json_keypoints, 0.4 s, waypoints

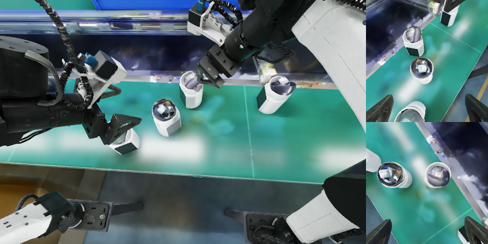R 366 -81 274, 26 40 -88, 84 -55 0, 93. L 245 115 276, 47 -59 -65, -78 -63 0, 93. Camera 62 -37 601, 42 5 -91, 6 -100 -3
{"right": {"points": [334.2, -128.7, 379.7, 318.5, -49.9, 274.1, 413.4, -111.7, 274.6]}, "left": {"points": [188.0, 185.4, 354.0, 200.9, 79.0, 275.7, 289.0, 150.2, 275.5]}}

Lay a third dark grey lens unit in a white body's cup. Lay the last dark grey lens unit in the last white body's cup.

{"right": {"points": [336.1, -127.5, 378.4, 319.5, -48.0, 273.3, 415.0, -110.2, 272.9]}, "left": {"points": [187.6, 186.0, 353.6, 199.4, 79.6, 274.9, 288.4, 150.9, 274.5]}}
